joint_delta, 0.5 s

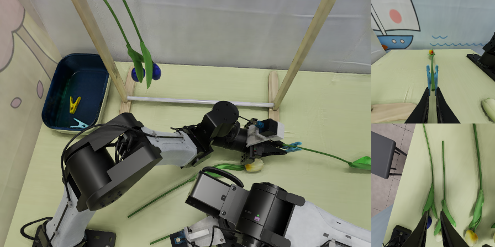R joints 69 85 61 -58 -13 -42, 63 -35 96, -16 21 -96, 92 38 -7, 25. L joints -49 130 66 48 44 10, 263 -176 69, -8 -98 -20, -100 7 2, 14. Camera 60 -2 715, 36 9 -93, 10 -99 -6

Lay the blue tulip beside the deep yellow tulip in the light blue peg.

R618604593549532567501 L500500500500500500494
